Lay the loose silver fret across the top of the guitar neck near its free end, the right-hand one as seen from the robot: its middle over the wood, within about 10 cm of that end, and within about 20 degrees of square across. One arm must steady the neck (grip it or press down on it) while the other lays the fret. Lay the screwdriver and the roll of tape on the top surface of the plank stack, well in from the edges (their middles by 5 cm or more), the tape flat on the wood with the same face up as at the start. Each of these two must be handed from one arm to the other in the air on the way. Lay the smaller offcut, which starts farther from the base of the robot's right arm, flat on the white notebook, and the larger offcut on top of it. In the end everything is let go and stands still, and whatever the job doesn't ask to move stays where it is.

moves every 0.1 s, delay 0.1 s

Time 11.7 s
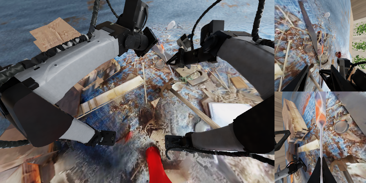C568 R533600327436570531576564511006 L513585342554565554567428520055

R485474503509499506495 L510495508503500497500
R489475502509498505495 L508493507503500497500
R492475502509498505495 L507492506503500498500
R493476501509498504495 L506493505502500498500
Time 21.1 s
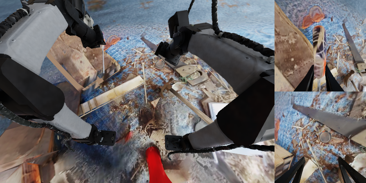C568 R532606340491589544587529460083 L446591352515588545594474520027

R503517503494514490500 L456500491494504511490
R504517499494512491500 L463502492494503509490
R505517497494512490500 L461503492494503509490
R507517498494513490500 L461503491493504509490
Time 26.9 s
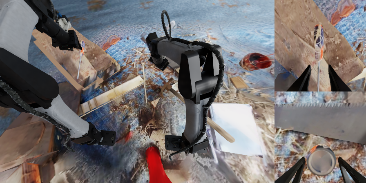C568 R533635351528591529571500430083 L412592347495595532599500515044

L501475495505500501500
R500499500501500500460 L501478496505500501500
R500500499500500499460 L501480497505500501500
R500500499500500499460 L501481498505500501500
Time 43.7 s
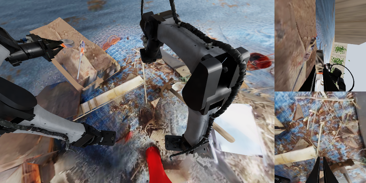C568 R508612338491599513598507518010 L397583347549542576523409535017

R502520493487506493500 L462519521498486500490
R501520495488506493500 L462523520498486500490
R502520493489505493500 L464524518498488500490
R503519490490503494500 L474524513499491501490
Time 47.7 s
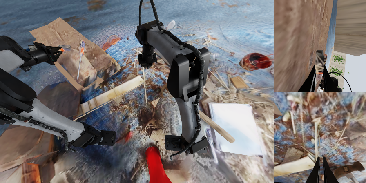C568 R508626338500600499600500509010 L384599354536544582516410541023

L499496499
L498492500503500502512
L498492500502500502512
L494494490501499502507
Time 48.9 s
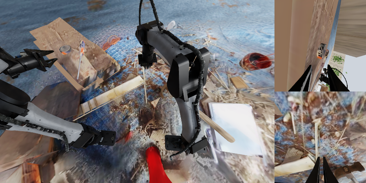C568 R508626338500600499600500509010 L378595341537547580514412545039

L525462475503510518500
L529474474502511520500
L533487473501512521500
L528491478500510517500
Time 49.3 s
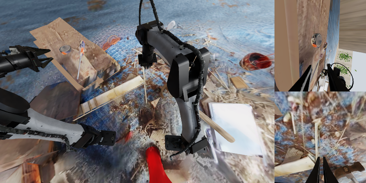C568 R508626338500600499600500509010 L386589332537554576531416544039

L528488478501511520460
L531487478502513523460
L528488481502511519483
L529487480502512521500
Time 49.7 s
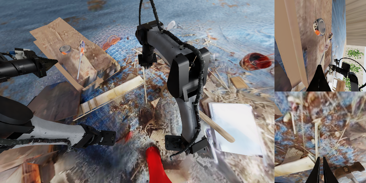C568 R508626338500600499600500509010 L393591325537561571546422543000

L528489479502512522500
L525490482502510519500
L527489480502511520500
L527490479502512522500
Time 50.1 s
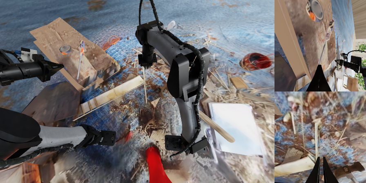C568 R508626338500600499600500509010 L403591318533568565563433538000

L524491482502510518500
L525491480502511520500
L526492478502511521500
L523493482502510518500
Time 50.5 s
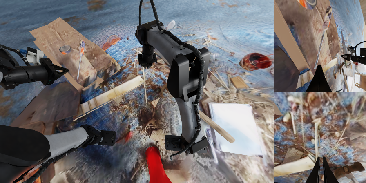C568 R508626338500600499600500509010 L412593311529575560577445532000

L524491480502510519500
L524493479501510521500
L521494482501509517500
L523493480501509518500
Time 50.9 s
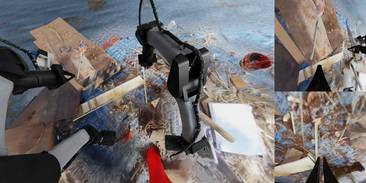C568 R508626338500600499600500509010 L420593305524580556587457524000

L523495479501509520500
L520496482501508517500
R500506501 L521494480502508518500
R499513502 L521495479501508519500
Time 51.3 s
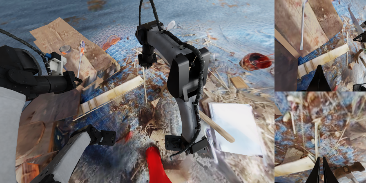C568 R508626338500600499600500509010 L429594297515584552596474514000

R499513502 L518496482501507516500
R498513503 L516503482502505515500
R498513503 L513512483502502515500
R498513503 L515516484502503514500
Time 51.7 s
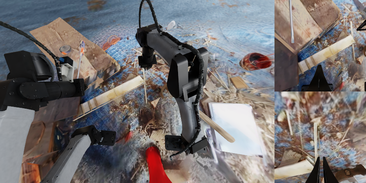C568 R508630338500600499600500509010 L436597291509587548599488503000

R498512503 L508519493505500511500
R498511503 L499521501507496507500
R498511502 L497522506507495505500
R498511501 L498515510509496503500
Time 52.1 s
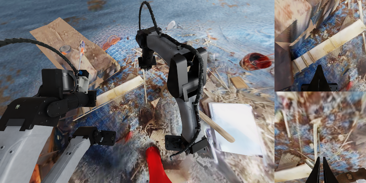C568 R508632338500600499600500509010 L441611283502591542600499497000

R499509501 L500501514511497501500
R499508501 L499498515511497500500
R499506501 L500496516511498500500
R499505501 L500499514510498500500
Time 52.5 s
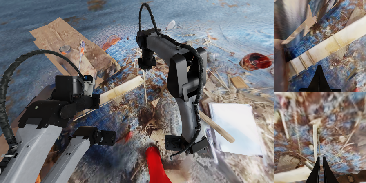C568 R508633338500600500600500509010 L441616284500591542600501498000

R499505501 L501498513510498499500
R499505500 L501496513510498499500
R499505500 L501494513510498499500
R499505500 L501494514509499499500
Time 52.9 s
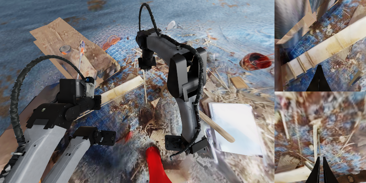C568 R508633339500600500600500509010 L440620284500590544600501498000

R499505500 L501495513509499499500
R500504500 L501493513509499499500
L502491512508499499500
R500498501 L502488513509499499500
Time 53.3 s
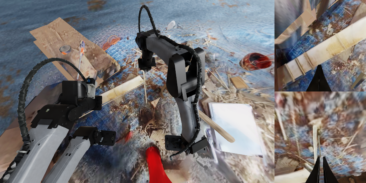C568 R508635338500600499600500509010 L440622284500590544600501498000

R500497501 L501487512508499499500
R500497501 L501488512508499499500
R500497501 L501488511508499499500
R500498501 L501489510507499499500
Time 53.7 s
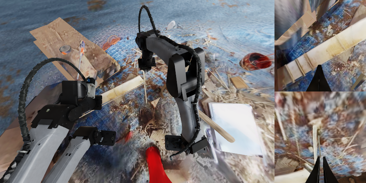C568 R508635338500600499600500509010 L440621285500589546600501499000

R500498501 L501491507505499499500
R500498501 L501494505503499500500
R500498501 L501495503
R500498501 L500496502
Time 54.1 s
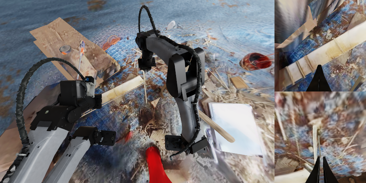C568 R508635338500600499600500509010 L441620287500587550600500499000

R500498501 L499497501
R500498501 L499497501
R500498501 L499497501
L500498501
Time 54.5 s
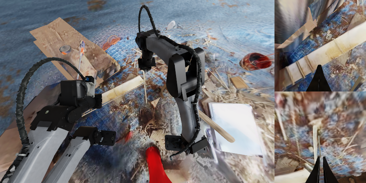C568 R508635338500600499600500509010 L441619287500586550600501500000

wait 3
R500503499
R500506499
R500507500
R501510499
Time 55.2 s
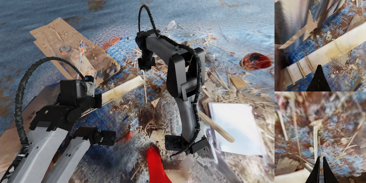C568 R507635339500600500600500509010 L441619287499586551600501500000

R501513498
R502515497
R502512497
R502511497
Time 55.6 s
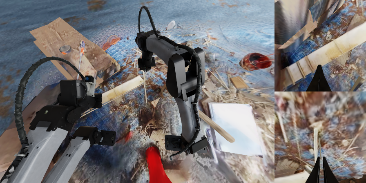C568 R507636339500600500600500509010 L441619287499586551600501500000

R502510496
R502510496
R502509495498500499490
R502508496498500500490
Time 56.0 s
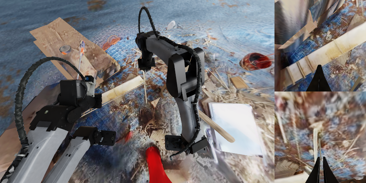C568 R507636339499600501600500509006 L441619287499586551600501500000

R502507496
R502507496
R502507495
R502507496
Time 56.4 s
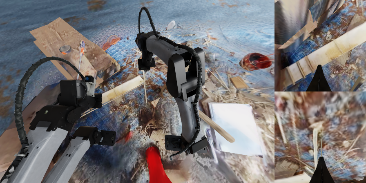C568 R507636339499600501600501509001 L441619287499586551600501500000

R502507495
R502507495
R502507495
R502507495
R502507495
R502507495
R502507495
R502507495
R502507495
R502507495
R502493495 L500514500
R502479495 L500528500
R497468488498496499500 L500535500
R491460481499493499500 L500533501
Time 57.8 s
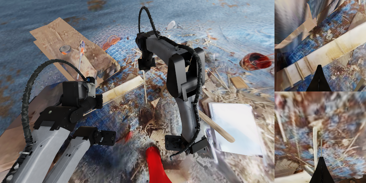C568 R507635339500600500600500509001 L441623286499587550600501500000

R491466479499493499500 L500519505
R486461473500489500499 L500515507504500499500
R484459469501487500499 L500516506504500499500
R487464470501487500499 L500517504
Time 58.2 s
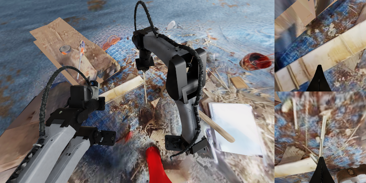C568 R503628332501600498599499517001 L441631287499587549600501500000

R485466467501486499499 L501512502
R484468465501485499499 L501508500
R486471467501486499499 L500508497
R485477467501486499499 L500509496
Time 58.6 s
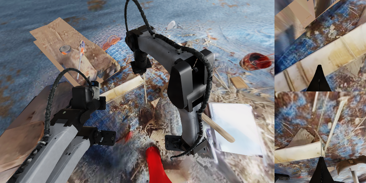C568 R498622323502600497596499528001 L441632288500585552600501500000

R486484468501486499499 L500508496
R490499474501488499499 L500508496
R493509484502491500499 L500508495
R495512494503494502499 L500508494497501500500
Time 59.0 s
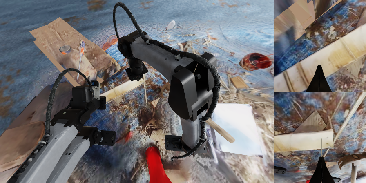C568 R494623312505600494591497541001 L441632289500584554600501500000

R495507501505496503499 L500508493496501500500
R494502505506497503499 L500508492495501500500
R494499505506498503499 L500508492495501500500
R494498505505498503499 L500508492495501500500
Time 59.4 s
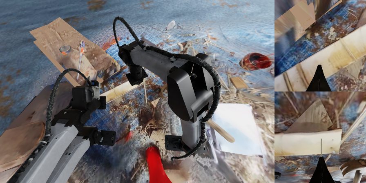C568 R494629311506600495590497543001 L441632289500584554600500500000

R495498503504498503499 L500508491495501500500
R496497503504498503499 L500508491495501500500
R496498502503498502499 L500508491495501500500
R496498502503498502499 L500508491495501500500
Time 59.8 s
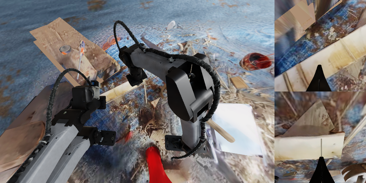C568 R494631312505600496590497543001 L441632289500584554600500500000

R496498502503498502499 L500508491495500501500
R497498501502498501499 L500508491495500501500
R498497500 L500508491495500501500
R498497500 L499508491495500500500
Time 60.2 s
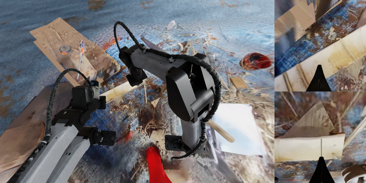C568 R493631312504600497590498543001 L441632289500584554600500500000

R498497500 L500508491495500500500
R498497500 L500508491495500500500
R498497500 L500508491495501500500
R498497500 L499508491495500501500
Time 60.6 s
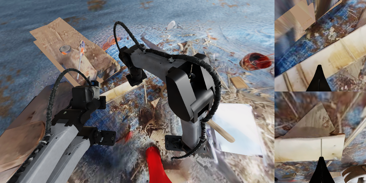C568 R493632312504600498590497543001 L441632289500584554600500500000

R498497500 L500508491495500501500
R499497499 L500508491495500501500
R499497500 L499508491495500500500
R499497500 L500508491495500500500
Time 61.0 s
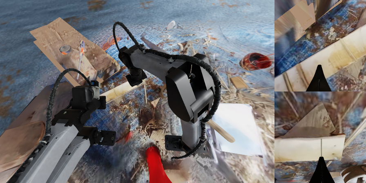C568 R493632312504600498590497544001 L441632289500584554600500500000

R499498500 L500508491495500500500
R499498500 L500508491495501500500
R499498500 L499508491495500500500
R500498500 L500508491495500501500
R500498500 L500508491495500501500
R500498500 L500508491495500501500
L500508491495500500500
L500508491495500500500
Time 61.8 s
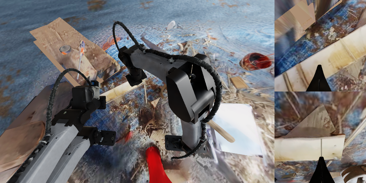C568 R493631312504600499590497544001 L441632289500584554600500500000

L500508491495500500500
L499508491495500500500
R500501500 L499508491495500500500
R500503500 L500508491495500500500
R500503500500501500514 L500508491495500501500
R500503500500500500513 L500508491495500501500
R500502500500500500510 L499508491495500501500
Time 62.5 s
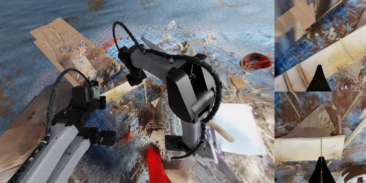C568 R493631312504600499590497544009 L441632289500584554600500500000

L500508491495500500500
R500487500 L500508491495500500500
R500472500 L500508491495500500500
R499459505502498502540 L500508491495500500500
R497450511504496505540 L499508491495500500500
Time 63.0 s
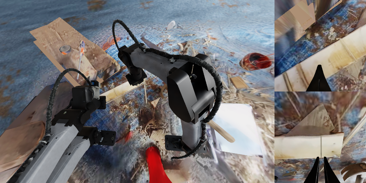C568 R492626313504600499590497544032 L441632289500584554600500500000

R499460509503496504540 L499508491495500500500
R499475517504491506532 L500497491495500501500
R498490525506487509523 L500487491495500501500
R496495535509484512507 L499474492496500500500
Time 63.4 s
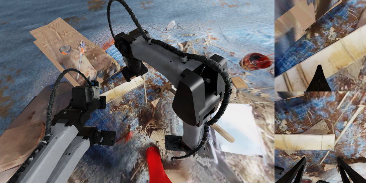C568 R490616316498600505587499550081 L441632289500585553600500500000

R491495544512482515500 L499463494
R487494546514480516500 L498451499
R484494547515479517500 L496445500
R486495536511484513500 L497458500
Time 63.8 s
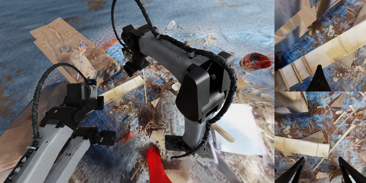C568 R489615327483598513577505564085 L440622286499587549600501501000

R485497537511484514500 L495460496502502500540
R484498540512483515500 L494459493501502500540
R483500547513481516500 L490449492503502500540
R484502551514480517500 L489444492504503500521
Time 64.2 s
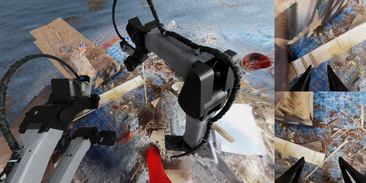C568 R487611336468593520566506575085 L437612284498588548600501503046

R483503551514479517500 L487448487503504500513
R482503548514478517500 L488451484502505501500
R484502535511483514500 L495465488501506500500
R484506533511483513500 L498470489501507500500
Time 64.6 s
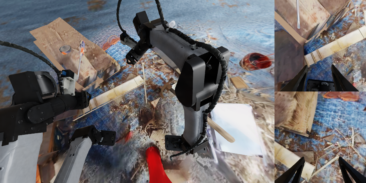C568 R484611348454585524553505585085 L431599281496587549600501506059

R484509531510484513500 L498473491501507500500
R485510532510485513500 L495471493503505500500
R489518525506489510500 L497471496504506501500
R492520517504493507500 L500476497504506501500
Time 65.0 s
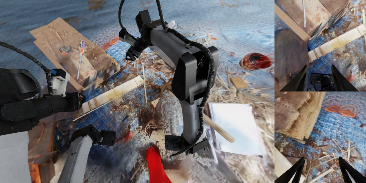C568 R481611355442578524541502591085 L429594278497588547600501505059

R492519513503495505500 L501479498504506501500
R493518512503496505500 L501480500505505501500
R494520511502497504500 L500481501505504501500
R495524509501497503500 L500481502506504501500
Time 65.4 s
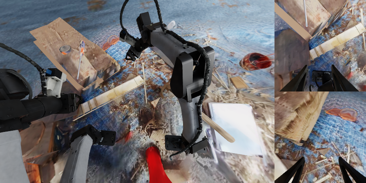C568 R479613358438575525537500593085 L428591276499589546600501502059

R495527508499497503500 L500481502506503501500
R496528507499497503500 L500480502506503501500
R497527506498498502500 L501481503505503501500
R497522505499498502500 L501483504505503502500
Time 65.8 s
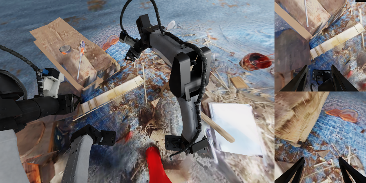C568 R478615359437574525536500593085 L427590275499589546600500502059

R498519504 L502485504505503502500
R499518505 L502486504506502502500
R499519504 L501486504506502502500
R499519504 L501485504506502502500
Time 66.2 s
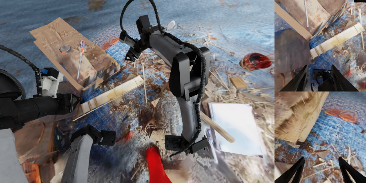C568 R478616359437574525536499593085 L427589275499589546600500501059

R499519503 L501487504505502502500
R499517502 L501491502504501501500
R501510502 L501496501
R501502502
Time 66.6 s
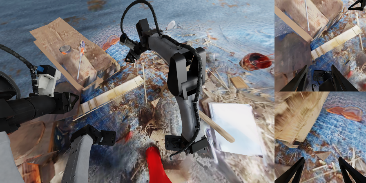C568 R477621360436574523535501594085 L427586276499587550600502500059

R502499502
hold
hold
hold
